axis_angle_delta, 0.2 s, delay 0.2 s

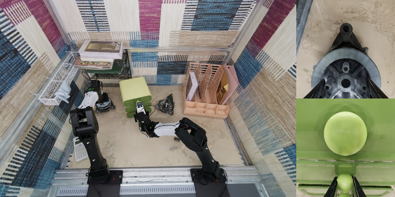R 410 110 113, 93 26 -27, 27 -96 1, 23. L 513 404 93, 45 13 -89, 27 -96 0, 63. Camera -99 53 884, 62 -1 -79, -2 -100 0

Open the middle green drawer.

right position: -3.3 -1.1 -0.1; rotation: 0.34 0.20 0.92 0.1; gripper: 1.2
left position: -0.1 0.0 -2.1; rotation: 0.14 0.99 0.01 0.7; gripper: 2.2
